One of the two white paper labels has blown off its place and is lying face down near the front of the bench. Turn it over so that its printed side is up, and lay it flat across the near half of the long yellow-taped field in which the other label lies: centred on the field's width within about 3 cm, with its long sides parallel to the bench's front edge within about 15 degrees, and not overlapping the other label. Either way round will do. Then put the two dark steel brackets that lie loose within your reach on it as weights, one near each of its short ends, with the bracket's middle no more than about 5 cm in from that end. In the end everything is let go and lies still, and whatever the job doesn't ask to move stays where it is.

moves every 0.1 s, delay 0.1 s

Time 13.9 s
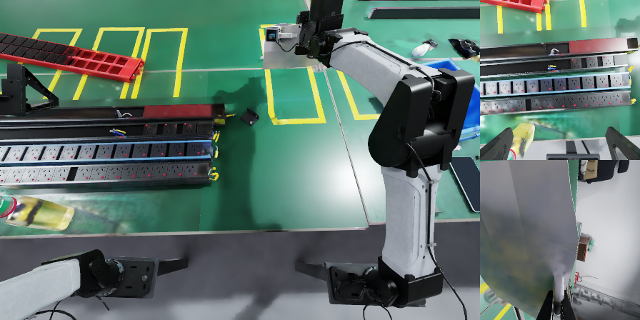C565 R546602410497542591499409542009 L412567308499588547600503496095

hold
hold
hold
hold
hold
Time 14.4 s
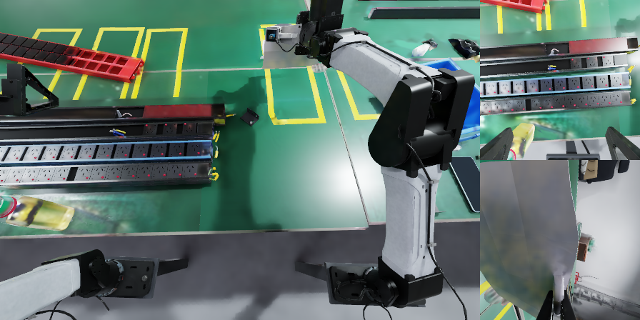C565 R546602410497542591499409542009 L412567308499588547600503496095

hold
hold
hold
hold
hold
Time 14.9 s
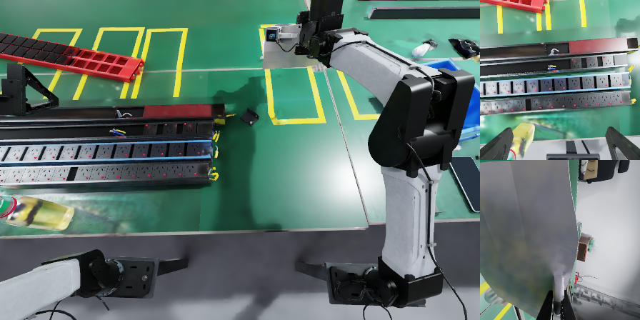C565 R546602410497542591499409542009 L412567308499588547600503496095

hold
hold
hold
hold
hold
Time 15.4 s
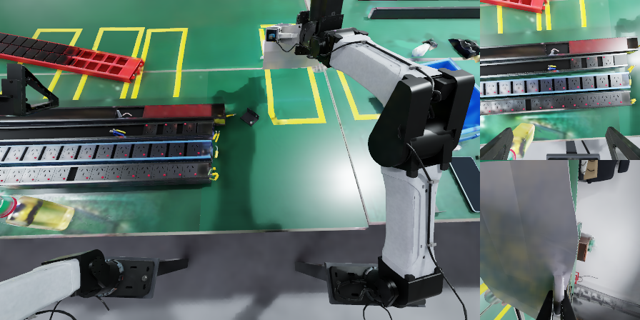C565 R546602410497542591500409542009 L412567308499588547600503496095

hold
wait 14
R500504497
R501509493498500500493
R501518485497500500493
R501515479498500501493
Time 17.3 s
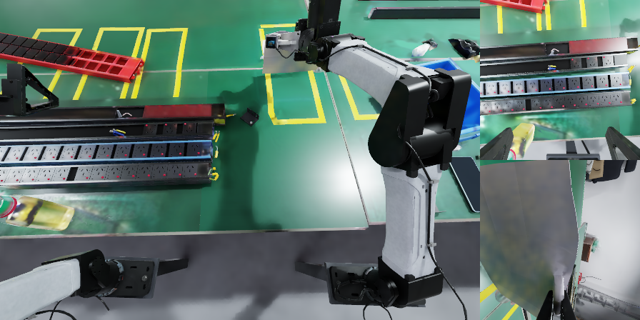C565 R546609408498546589499411546009 L412567308499588547600503496095

R500503481500500501493
R498491480502500502493
R496480480505500503493
R495477478505500503493
R493482477504499502493
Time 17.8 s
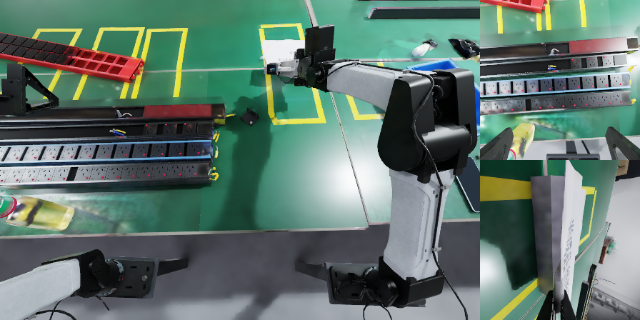C565 R549625396500557582498418557009 L412567308499588547600503496095

R492488475503499502493
R493492475502499502493
R493494474502499502493
R494494475502500502493
R494492477503500502493
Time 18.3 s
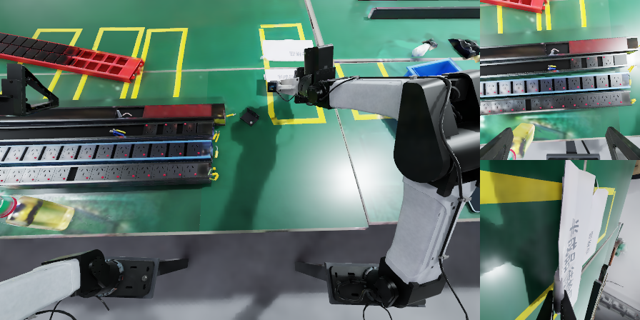C565 R549632383500563578498422563009 L412567308499588547600503496095

R493493477502499502493
R493493478502499502493
R493493479502499502493
R493487488504499502493
R493484491504500502493
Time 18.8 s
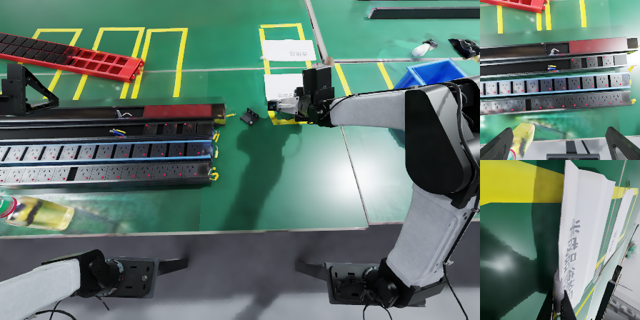C565 R549640371500568573498427568009 L412567308499588547600503496095

R493482493505500502493
R493483492504499502493
R493484492504499502493
R494485495503499502493
R494484497504499502493
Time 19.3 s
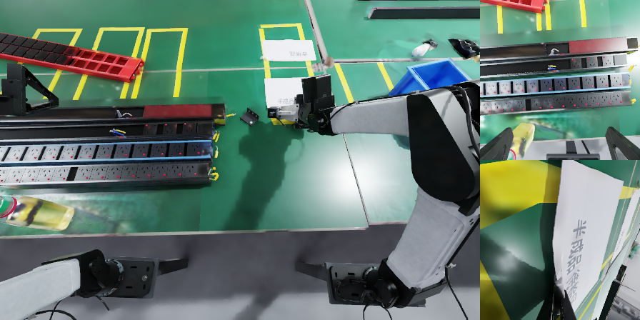C565 R549642366500570572499428570009 L412567308499588547600503496095

R493482498504499502493
R493483497503499502493
R493485496503499501493
R493486495503499501493
R493485497503499501493
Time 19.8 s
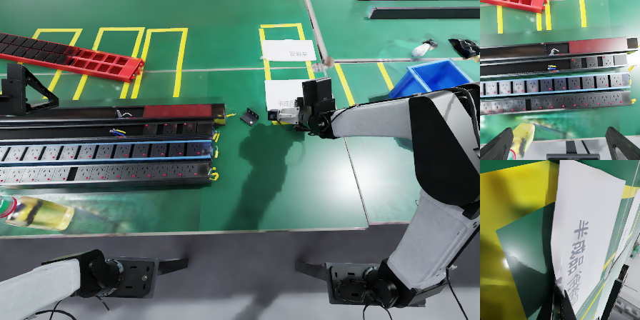C565 R549643363500570572499428570009 L412567308499588547600503496095

R493485499503498501493
R494485501503498501493
R494485501503498501493
R494485501503499501518
R494485501503499501518
R495486501503499501514
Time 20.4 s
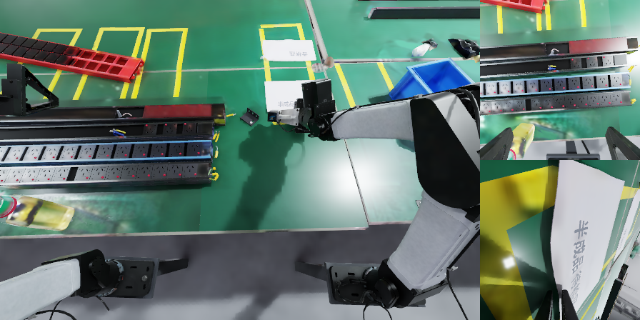C565 R549641363500569572500428569018 L412567308499588547600503496095

R497494499
hold
hold
hold
hold
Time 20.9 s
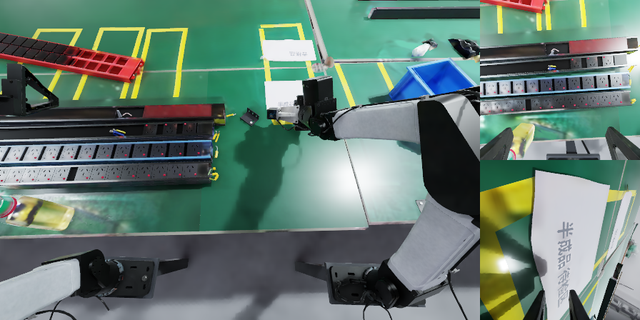C565 R548639363499567574500426567026 L412567308499588547600503496095

hold
hold
hold
hold
hold
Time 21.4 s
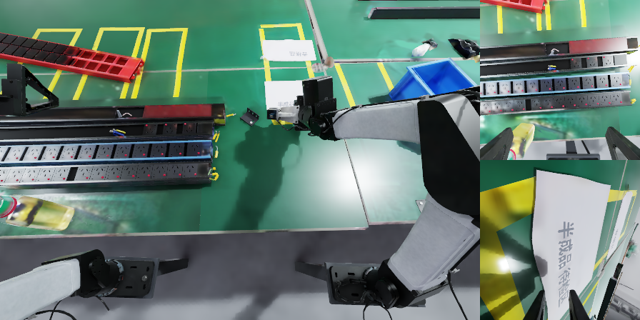C565 R548639363499568574500426568026 L412567308499588547600503496095

hold
hold
R500499495
R500499489
R500489478
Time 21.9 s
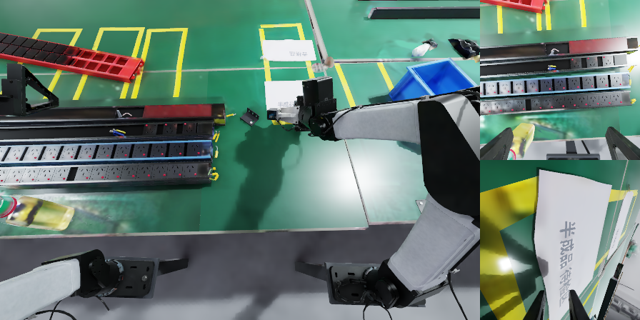C565 R548639362499568573499427568026 L412567308499588547600503496095

R499477473
R494463478500502505507
R490455486497504509507
R484468495492507514500
R479482500488509517500
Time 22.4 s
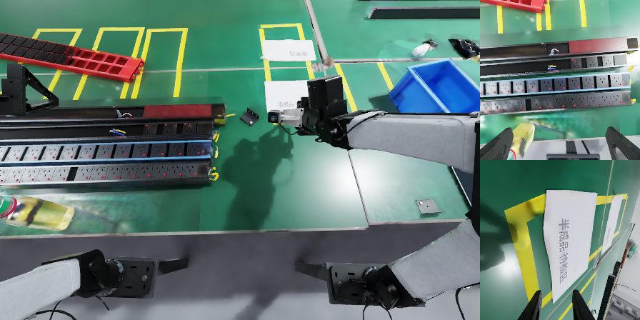C565 R546628353496568573503427568032 L412567308499588547600503496095

R474495501485510520500
R473504499482510521500
R473512499480510521500
R473517499479511521500
R472518498478511521500
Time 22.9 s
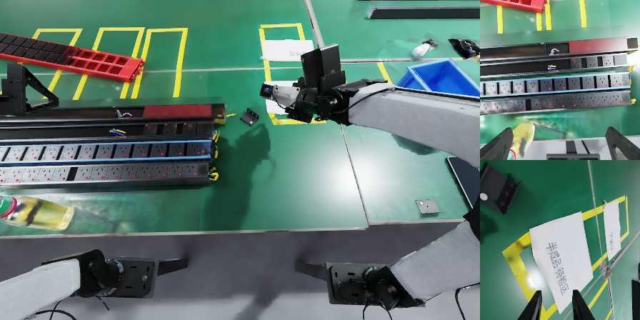C565 R536620355485575565528440575032 L412567308499588547600503496095

R471516499479512521500
R470515500479512520500
R470516500479512520500
R479516498483509514500
R481517498483508513500
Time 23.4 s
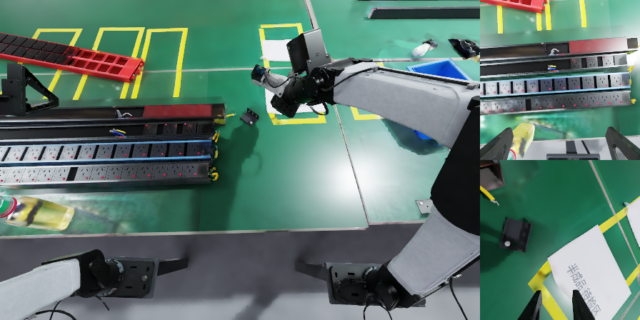C565 R525622357474581552550466580032 L412567308499588547600503496095

R482516498484507511500
R481514501485507511500
R485513500489505508500
R487513499489504507500
R488513500490504506500
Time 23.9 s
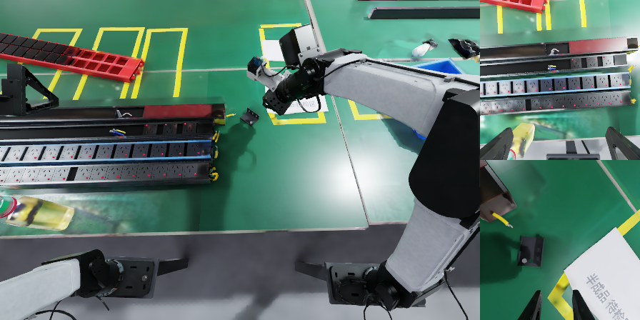C565 R519623356467584543560484578032 L412567308499588547600503496095

R488513502490504506500
R488514501491504506500
R490514501492503505500
R490513501492503504500
R490512502493502504500
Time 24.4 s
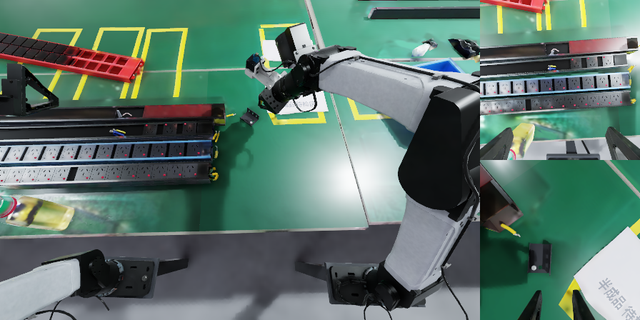C565 R516624356463585538565494576032 L412567308499588547600503496095

R492511502494502503500
R494511501495501502500
R496512501496500501500
R497512502497500501500
R497512502
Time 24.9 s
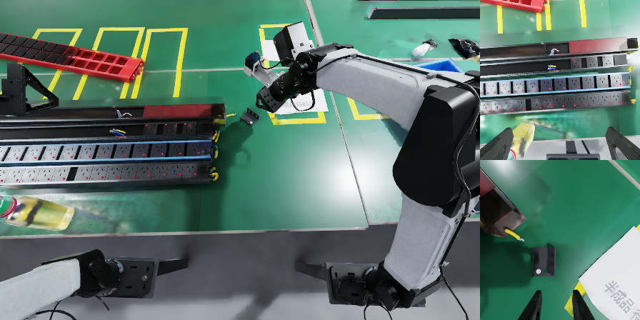C565 R515624356461585536566499575032 L412567308499588547600503496095

R497512502
R498510502
R499505502
hold
R499497502
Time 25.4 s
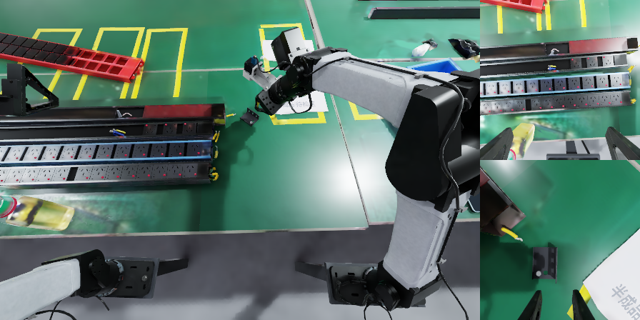C565 R514628356461586533566501575032 L412567308499588547600503496095

R500498501
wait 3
R499505501
R497509501
R492520503
R487529505
R486534505
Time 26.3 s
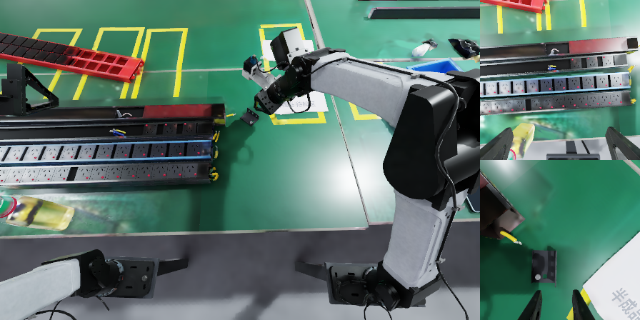C565 R513629357461586534566501575032 L412567308499588547600503496095

R486533506
R490523508
R493515509503502500500
R496506509503502500500
R498501508503501500500
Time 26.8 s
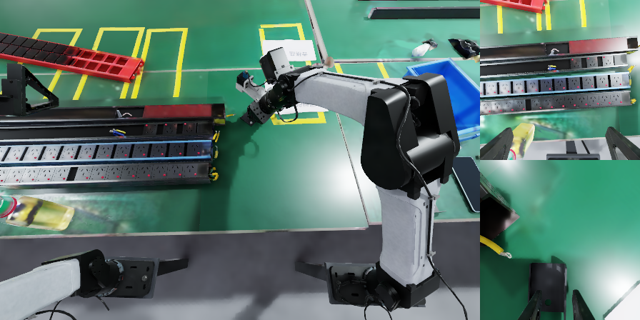C565 R509641358461586531566503575032 L412567308499588547600503496095

R498499506503501499500
R499500505
R500501504
R500501504
R500501503502501499468
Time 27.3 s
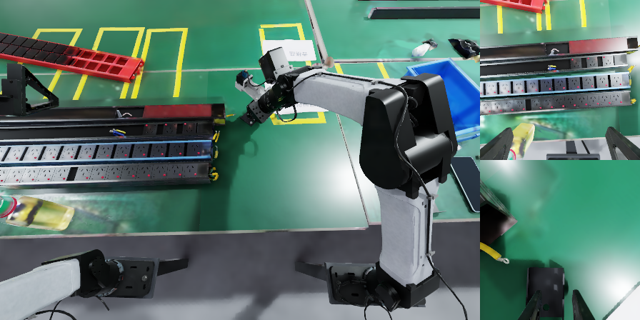C565 R508641359461586533566502575032 L412567308499588547600503496095

R500501502501500499468
R500501501500500500488
hold
hold
hold
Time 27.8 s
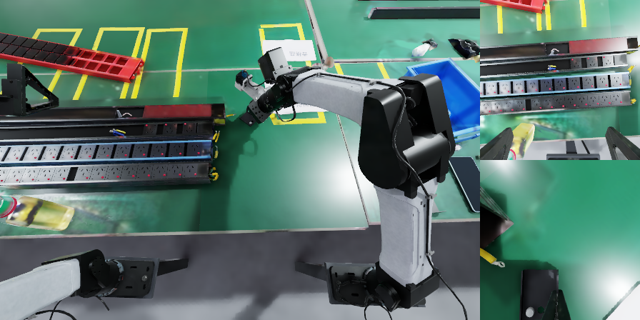C565 R508641360461586534567500574002 L412567308499588547600503496095

R500495500
R500490499
R503479501
R507469502
R508468503
R510470503
R509479499
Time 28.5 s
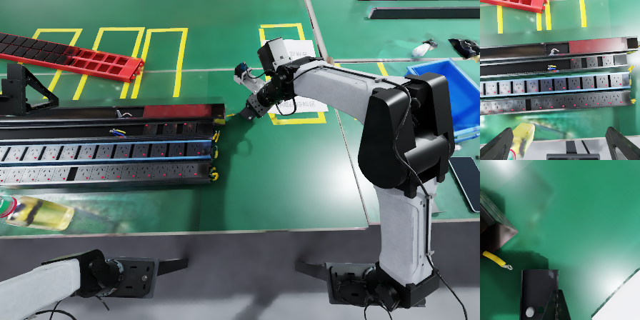C565 R508635361461586534567500574002 L412567308499588547600503496095

R509484498
R508486498
R506485500
R505484500
R505484501
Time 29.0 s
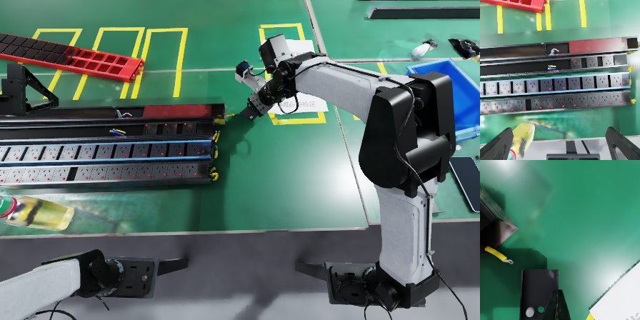C565 R509635361462587532567502574002 L412567308499588547600503496095

R502484502503499501499
R500485502503499501499
R498491501
R499499500
R499503499
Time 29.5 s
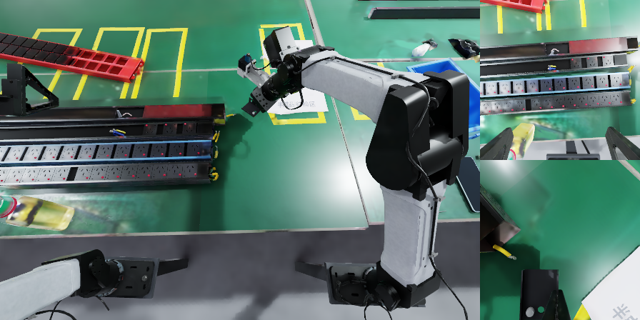C565 R510630361461586534566500575002 L412567308499588547600503496095

R499504499
R499504499
R500503499
R500503500
R500503500
R500503500
R501503500
R501503500
R502503501499503500499
R504503502499504500499
R509503506498509499499
R513503509497514498499
R520503514497520497499
R525504518497525497499
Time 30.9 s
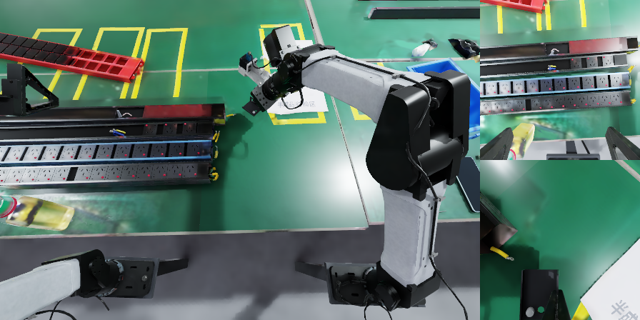C565 R511629362463586536570501571002 L412567308499588547600503496095

R530508519496528497499
R532512519496530497499
R532515518496530497499
R531516517496531497499
R531516518497531498499
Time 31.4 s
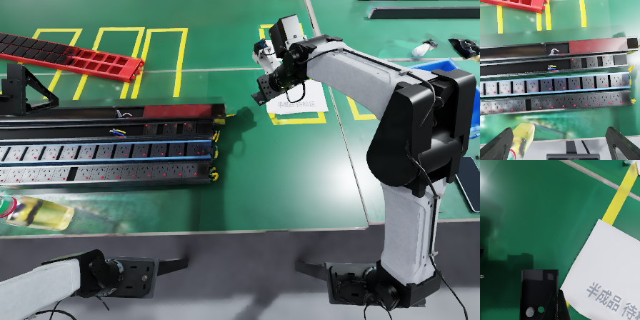C565 R519626369476587544588500547002 L412567308499588547600503496095

R531514518499531499499
R532514518500531499499
R533514518501531499499
R528520517501527499499
R524526513501522499499
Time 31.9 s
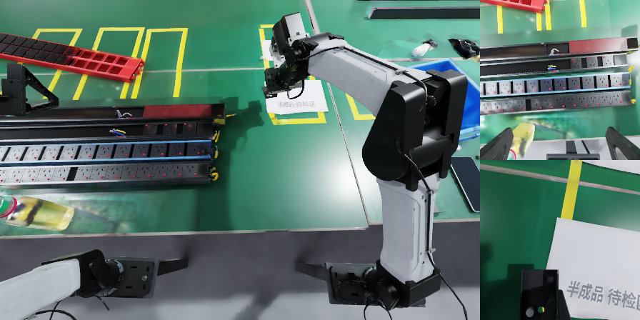C565 R528627375491586550599501516002 L412567308499588547600503496095

R518527510501517499499
R513527508501511499499
R510527506501508498499
R509528503500506498499
R509530502499505497499
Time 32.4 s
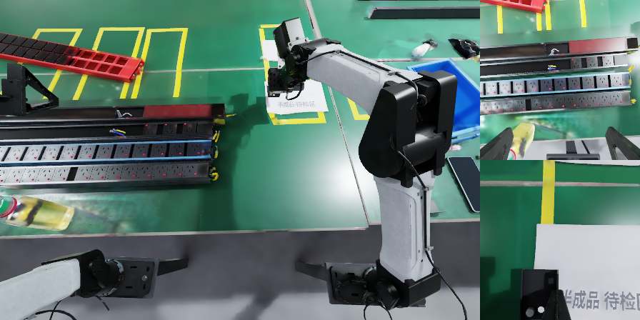C565 R531631378497585552600502503002 L412567308499588547600503496095

R508528501499504497499
R508527501499504498499
R508527501499504498499
R508526501499504498499
R508524501499504498499
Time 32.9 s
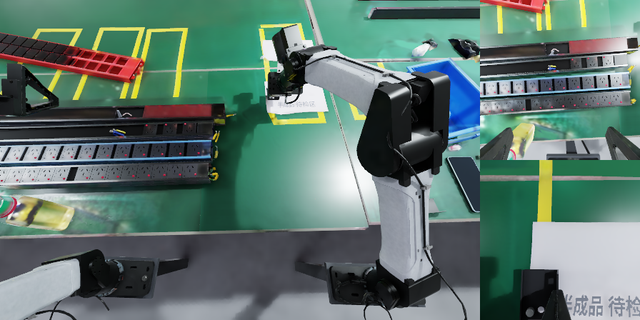C565 R531634378498585553600502502002 L412567308499588547600503496095

R508522500499504498499
R508521500499503497499
R508520500498503497499
R508519500498503497499
R508519500498503497499
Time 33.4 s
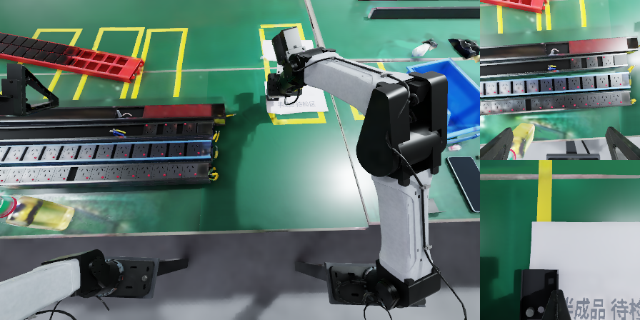C565 R531636379498585553600502502002 L412567308499588547600503496095

R507516500499503498499
R505509500
R503503501
hold
hold
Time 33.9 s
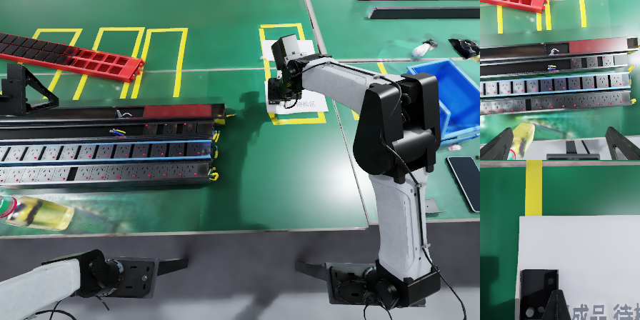C565 R533640379501585552600500499002 L412567308499588547600503496095

hold
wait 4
R499500499499500500531
R499500499499500500531
R499500499499500500521
hold
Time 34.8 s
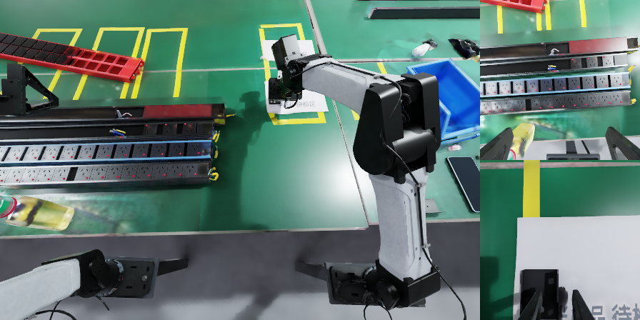C565 R533640379501585552600500498032 L412567308499588547600503496095

hold
hold
R499493497
R499487495
R499473489
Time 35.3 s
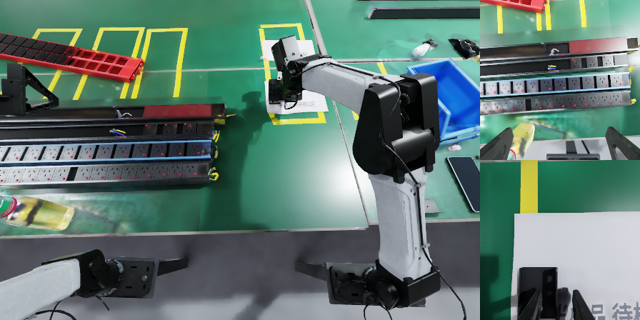C565 R534641378502586551600499498032 L412567308499588547600503496095

R499460482
R503447473502501501500
R505436469503503502500
R512446467502507502500
R519463465500511503500
